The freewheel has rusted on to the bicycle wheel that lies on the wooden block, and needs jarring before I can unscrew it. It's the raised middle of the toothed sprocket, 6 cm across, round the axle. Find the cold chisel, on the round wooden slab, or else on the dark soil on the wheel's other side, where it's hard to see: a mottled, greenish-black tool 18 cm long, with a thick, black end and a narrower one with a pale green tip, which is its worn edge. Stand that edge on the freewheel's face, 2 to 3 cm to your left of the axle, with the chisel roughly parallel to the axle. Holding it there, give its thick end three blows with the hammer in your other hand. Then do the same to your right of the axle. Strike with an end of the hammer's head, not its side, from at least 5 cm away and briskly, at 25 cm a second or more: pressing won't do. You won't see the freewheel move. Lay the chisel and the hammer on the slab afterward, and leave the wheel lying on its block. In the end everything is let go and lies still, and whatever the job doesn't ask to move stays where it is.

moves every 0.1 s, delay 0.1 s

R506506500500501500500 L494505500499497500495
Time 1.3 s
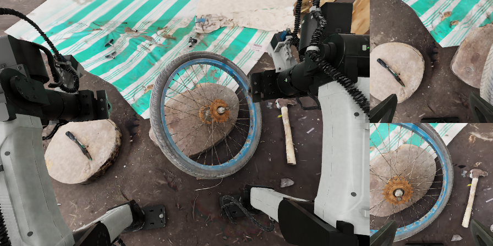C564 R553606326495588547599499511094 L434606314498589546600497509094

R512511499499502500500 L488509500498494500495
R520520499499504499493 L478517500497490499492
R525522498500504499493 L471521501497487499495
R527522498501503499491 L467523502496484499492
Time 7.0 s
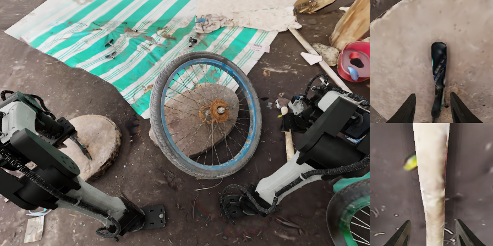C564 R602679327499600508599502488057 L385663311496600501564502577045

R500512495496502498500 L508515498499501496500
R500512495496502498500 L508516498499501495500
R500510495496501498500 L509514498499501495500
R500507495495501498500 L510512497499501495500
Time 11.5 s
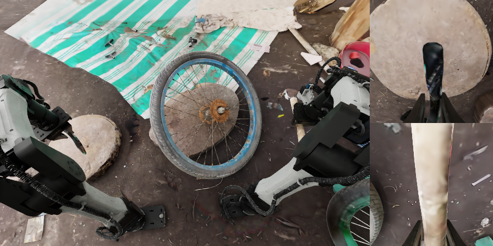C564 R602660326502600504599499487029 L393645312499600502564499577021

R500503500 L499503501
R500503500 L499503501
R500503500 L499503501
R501503500 L499503501
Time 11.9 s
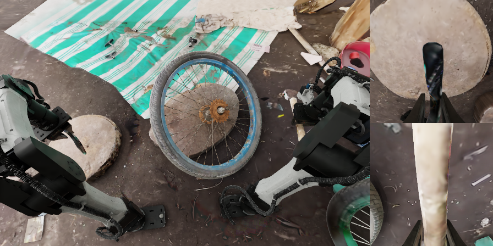C564 R602660326501600504599499487029 L393645312499600502564499577021

R501503500 L500503501
R500503500 L500503501
L499503501
L499503501
L500502501
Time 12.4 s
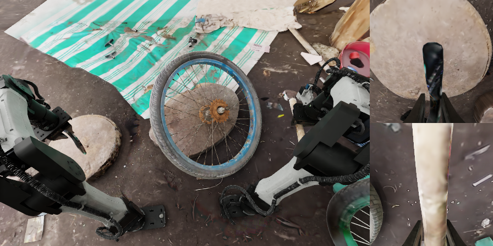C564 R602661326501600504599500487029 L393646312500600501564499577021

hold
hold
hold
hold
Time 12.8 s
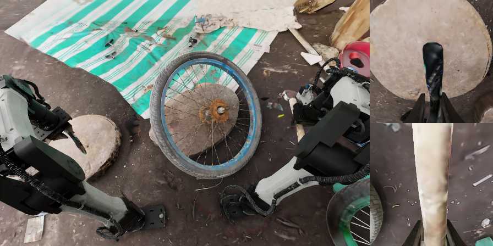C564 R602661326501600504599500487029 L393646312500600502564499577021

hold
R500497499505504499490 L507491502504502504490
R499495499510508499490 L513483505509505508490
R498491499516511498490 L521471507514508513490
R497484498521514497490 L523454509520510517490
R499475501526516496490 L521446512524511520490
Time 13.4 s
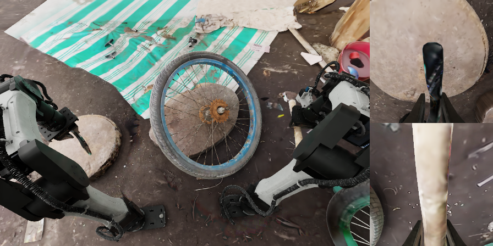C564 R601663323500600509598502481029 L400644313495600508569498572021

R501471507529516495490 L519448513524511521490
R502472510530515495490 L519454513523511520490
R501473512529515495490 L519456514523511520490
R501472513530514495490 L518454514524511520490
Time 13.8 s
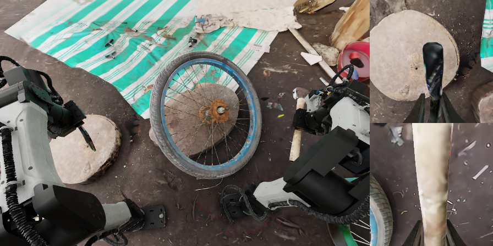C564 R599658322505595530594505467029 L409632316481594529578496563021

R502470514531513494490 L518451515525511520490
R504465516533512493490 L518448516526511520490
R505462518534511492490 L519448516527511520490
R506457520535509490490 L520447516527511520490
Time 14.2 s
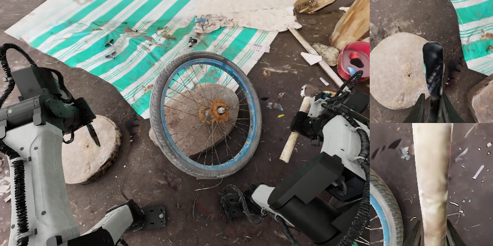C564 R597655322510588546590512458029 L417623318474585546585498553021

R506454521536507489490 L521445515528511520490
R506449522536505487490 L521443515529511519490
R507445523536503485490 L522441515530511519490
R506440524536500483490 L523440514530511518490
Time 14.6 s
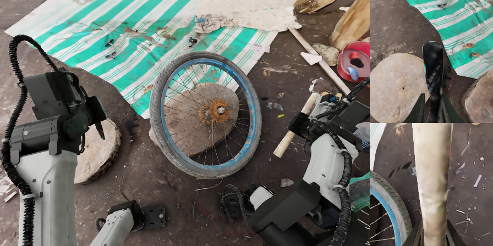C564 R595648324518573566587520454029 L428613321471568567593503538021

R506436524536497480490 L525438514531511518490
R505434523535495477490 L527437512532511517490
R504431522534493475490 L529435510533511516490
R504430520531491473490 L531434508533512514490
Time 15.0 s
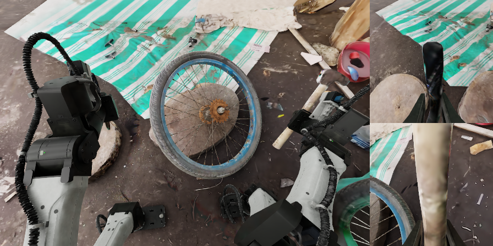C564 R594639328523555581590521461029 L439604325475550583597510523021

R502429519530489471490 L533432507534512513490
R502432516528489469490 L533434505533511511490
R501435512525489468490 L534436503532511510490
R500441508522491471490 L525441501529507507490
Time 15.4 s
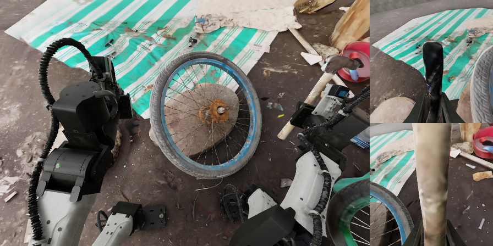C564 R594630332521538590595513472029 L453594328487531594598519508021

R500442506521492471490 L526443498528507505490
R499444505521492470490 L528445496527507503490
R498447503520492471490 L529447494526508502490
R497447502519492470490 L530449493526508501490
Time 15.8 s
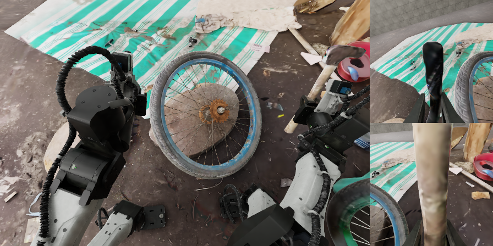C564 R595624334519526595598501480029 L465589329498518598597526498021

R496448501519493470490 L531451492525508500490
R496450500518493471490 L531454492523507499490
R495452499518493471490 L532458493522506498490
R496454498517493471490 L533464495520506498490
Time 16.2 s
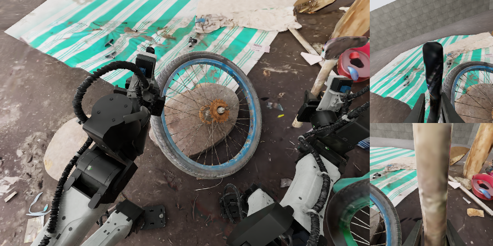C564 R594617335515515598598487487029 L478583328509506599595531489021

R495457498517494472490 L531469495518505497490
R495460498516494472490 L532471495516504496490
R494463498515494473490 L532472494516504495490
R495466497514495475490 L530473494515503494490
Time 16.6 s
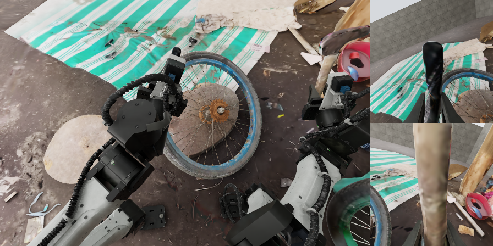C564 R594610335510503599595470492029 L492583328519500598592535482021

R495467496514496475490 L529478495514503494490
R494468495514496475490 L530479495514502493490
R494470495514496476490 L528480495513502493490
R494472494514496476490 L529483495512502492490
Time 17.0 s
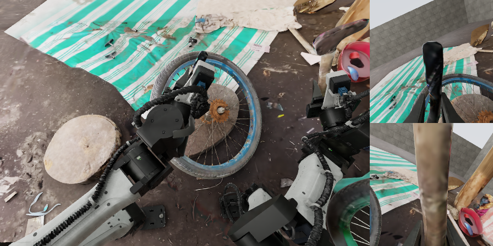C564 R593604335503494600589454495029 L506586328526497597589539478021

R493473494514496476490 L528485495511501492490
R493475493513497478490 L525486496511501491490
R491476493513497478490 L525491496510501491490
R491477492513498479490 L524493496509500491490
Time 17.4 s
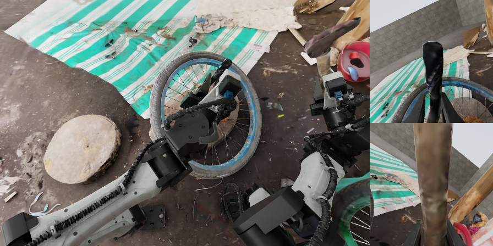C564 R591600335495487599581441496029 L516591328529495595588541475021

R492479492512498480490 L523493496508500490490
R490480491512498479490 L521495496508500490490
R488480491513498478490 L517496497508499490490
R481480490514498477490 L513498498507499490490
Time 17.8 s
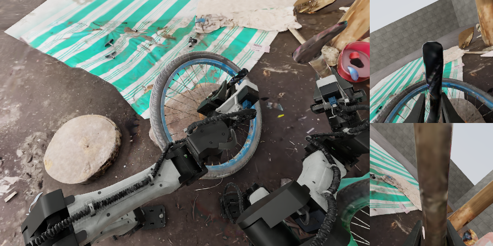C564 R588595334484479596567425495029 L528599328532494595587542474021

R478481490515498478490 L510498497507499490490
R482486491512499484490 L504491497507499489490
R485490492510501490490 L501487497507499489490
R486494494508502495490 L499485498507499489490
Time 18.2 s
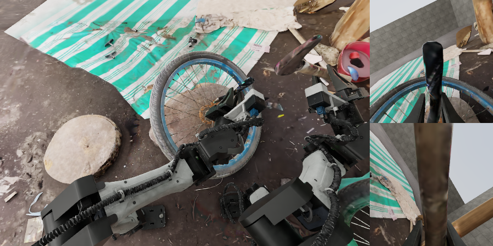C564 R582591332474474593550414491029 L532605328532494595587542473021

R488497495506503499490 L499486498506499490490
R491496495506504500490 L499488497505499491490
R493494495506504501490 L498488497505499492490
R495495496505505503490 L498488497505499492490
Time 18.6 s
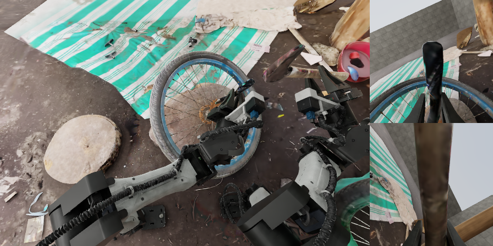C564 R577590331469473591543411489029 L533607328531492595588540474021

R496497496504505504490 L498489498505499492490
R498496496504506505490 L498488497505500492490
R501498497503506507490 L498488497505500492490
R503501499502506509490 L497488497505500492490
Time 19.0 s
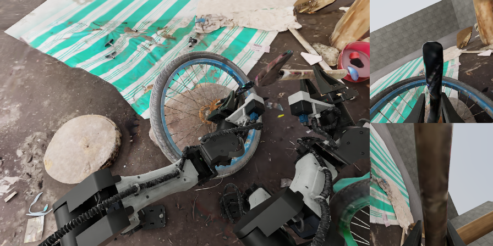C564 R573589330466473590539409487029 L533609328531492595588540475021

R506502500501506510490 L498486497505500492490
R508501501501507511490 L497485497505500493490
R510500501501507511490 L497483497505500493490
R510500501501507511490 L497482497505500493490
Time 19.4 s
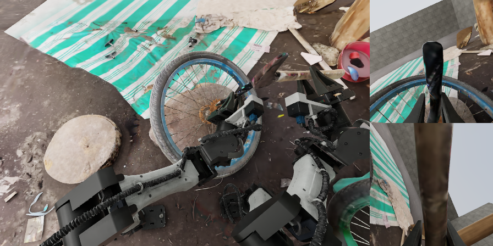C564 R572590330465473590539409488029 L533609328531492595588540475021

R511499500502508510490 L497483497505500493490
R511499500502508510490 L497483497505500493490
R511498500502507509490 L497484497504500493490
R512496501502507508490 L498487498503500494490
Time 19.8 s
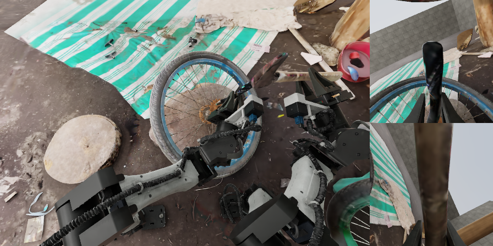C564 R572591330467473590541410488029 L533608328531489595589538475021

R511496501502506507490 L498490499502500496490
R508496501502504505490 L498493499
R505496500502503502490 L499496500
R502497500 L499497500
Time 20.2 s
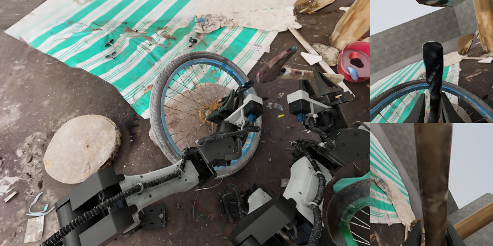C564 R575590330474470592547413485029 L533606328530486594590535476021

R500498500 L499498500
R498499499
R498499499
R498499499
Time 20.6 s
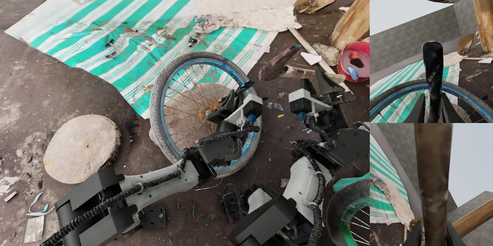C564 R575590330475469592547413484029 L533605328530486594590535476021

R498499499
R498499499
R498499499
R498499499
R498499499
R498499499
R498499499
R498499500
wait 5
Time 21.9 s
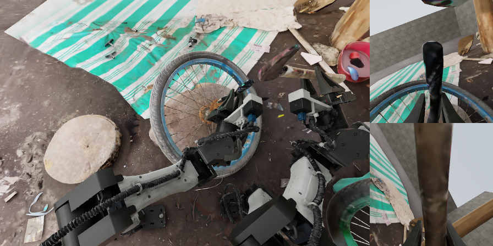C564 R575590330475469592546413483029 L533605328530486594591535476021

hold
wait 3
R501508496499501502490 L503505496500501501490
R501517493497502503490 L505510492499502502490
R501523494496502505490 L504512492499502503490
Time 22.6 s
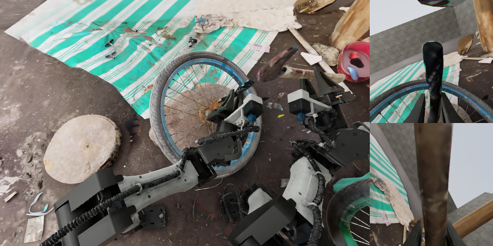C564 R574591329474469592546413484029 L533605327531486594590536476021

R501525497495501506490 L503514493498502503490
R503524500495501507490 L501512496499501503490
R503523501495500507490 L500511497
R503521500495500506490 L500510497
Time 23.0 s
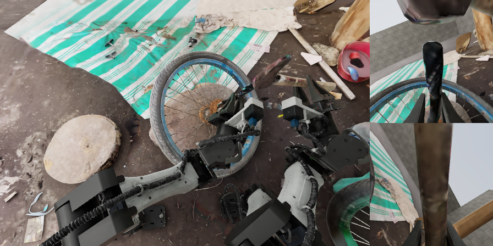C564 R573597329475472593549414487029 L533608326532488594589537474021

R503519500496500506490 L500509497499500502490
R502517500496500506490 L500508498
R502516500496500505490 L500507498
R502514501497500505490 L500508497
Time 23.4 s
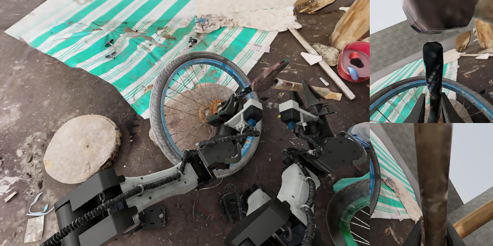C564 R573601328476474593552415489029 L533609326532489594589538474021

R502513501497500505490 L500509497499500502490
R502512500497500505490 L499511497
R504509500498501504490 L499513497499500503490
R504507500498501504490 L499512497499500503490
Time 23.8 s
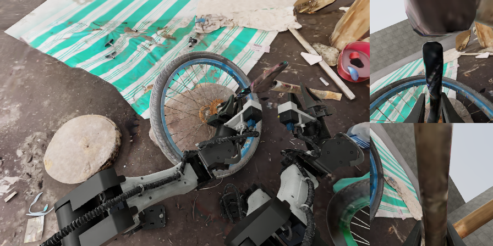C564 R572603328476475594553416491029 L533611326532490594588539474021

R503506500498501503490 L499511497
R503506500498501503490 L499511497499500502490
R504506500498501503490 L499510497
R503506501498501503490 L500507498
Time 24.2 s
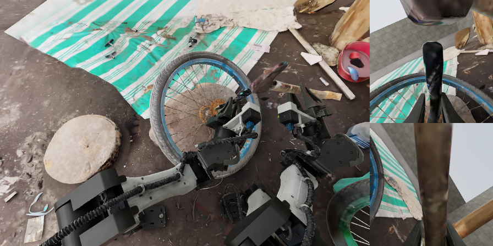C564 R572603328476475594553416491029 L532612326532491594588540474021

R502505501498500503490 L500506498
R502504501499500503490 L500506498
R502503501 L500506498
R502502501 L500506498
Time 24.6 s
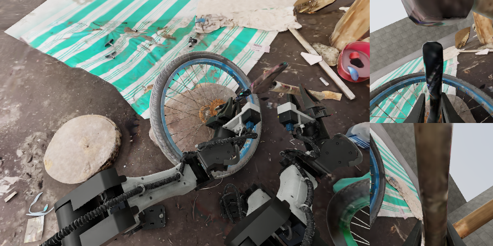C564 R572604328476475594554417492029 L532612326532491594588540474021

R502501501 L500506498
R502500501 L500506498
L500505499
L500505500
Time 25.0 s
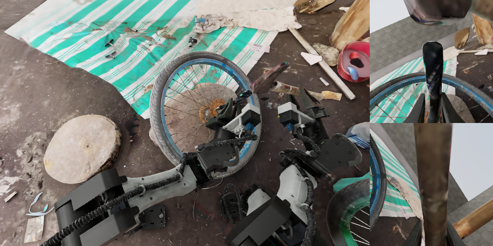C564 R573605329477476594556417492029 L533613325533491594588540473021

L500504501
R500498500 L500504501
R500498500 L500504501
R500498500 L500504501
R500498500 L500504501
R500498500 L500504501
L500504501
L500504501
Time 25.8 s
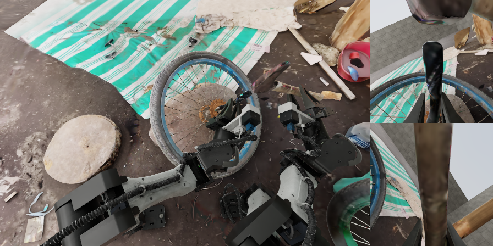C564 R573605329477475594556417492029 L533613325533490594588540473021

L500504501
L500504501
L500504501
L500504501
L500504501
L500504501
L500504501
R500500500495495521490 L500504501
R500499500491489542490 L500504501
R500499500486484561490 L500503501
R500499500484482571490 L500503500
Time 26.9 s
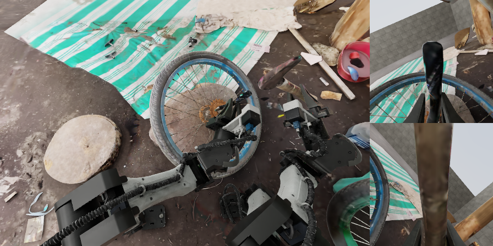C564 R573605329478475594576435501029 L533613325533490594588540473021

R500499500493492531490 L500503500
R500499500502502489490 L500503500
R499499499509511454490 L500503501
R498500499513516434490 L500503501
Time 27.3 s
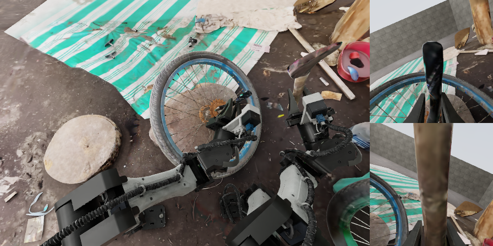C564 R573605329479475594585447505029 L533613325533490594588540473021

R497499499516518424490 L500503500
R498499499516519419490 L501503500
R498499499507508463490 L500503500
R498499499498497507490 L500503501
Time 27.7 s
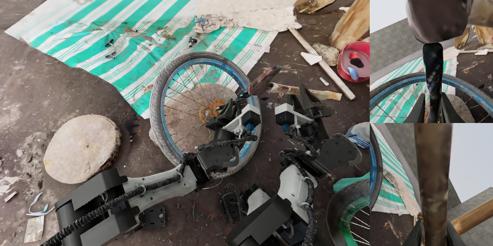C564 R575603329480473594540410483029 L533613325533491594587541473021

R494506500490486538490
R494506500486480558490
R495506500483478572490 L500502500
R494505500482476578490 L500502500
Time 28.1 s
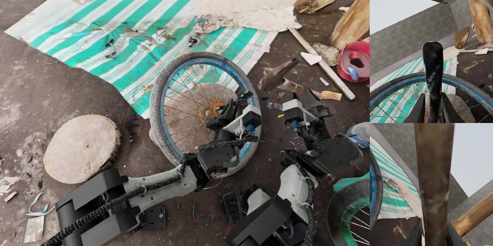C564 R574603329480473594574433497029 L533613325533490594587541474021

R494504499491487535490 L500502500
R494504499500499492490 L500502500
R495504499507509455490 L500502500
R494504499511514434490 L501502500
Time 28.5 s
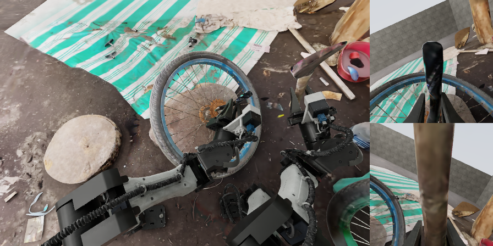C564 R574604329480474594585447503029 L533613325533490594588540474021

R495504499513517424490 L501502500
R494504499514518420490 L501502500
R494504499505506463490 L501502500
R494504499496495508490 L501502500
